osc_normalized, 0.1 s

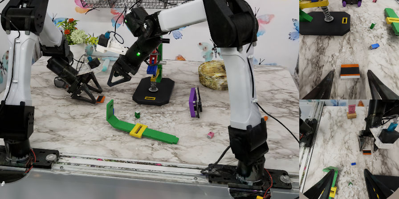R 255 95 146, 0 66 -75, 100 -1 -1, 68. L 356 188 25, -1 -78 -62, -100 3 -1, 71. Camera -722 -154 617, 87 12 -48, 14 -99 0

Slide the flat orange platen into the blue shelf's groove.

[0.000, 0.000, 0.000, 0.000, 0.000, 0.000, -0.46, 0.001, -0.010, -0.005, 0.000, 0.000, 0.000, -0.54]
